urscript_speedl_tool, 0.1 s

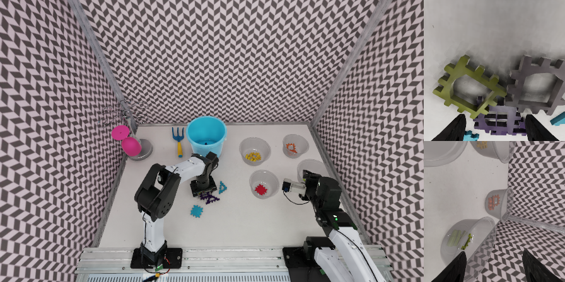R 392 736 381, 7 48 87, 2 -87 48, 64. L -48 873 371, 2 99 -10, 95 1 31, 67. Camera 892, -1 78 63, 100 1 0

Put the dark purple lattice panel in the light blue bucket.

speedl(in_tool([0.000, 0.000, 0.000, 0.00, 0.00, 0.00]), a=5) # right
rq_move(80) # right
speedl(in_tool([0.000, 0.000, 0.000, 0.00, 0.00, 0.00]), a=5) # left
rq_move(68) # left
